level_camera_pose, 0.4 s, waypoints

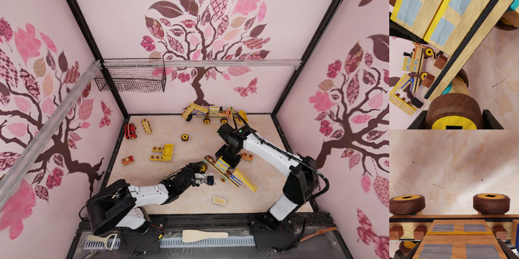R 150 734 377, -19 98 -3, 75 12 -65, 63. L 39 769 369, 59 40 70, 11 82 -56, 51. Camera 887, 0 77 63, 100 0 0
R538684344481598497575512435063 L510692342559540570511582444051

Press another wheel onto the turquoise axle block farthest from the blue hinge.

R538684344481598497575512435050 L509692343557540572513582444038
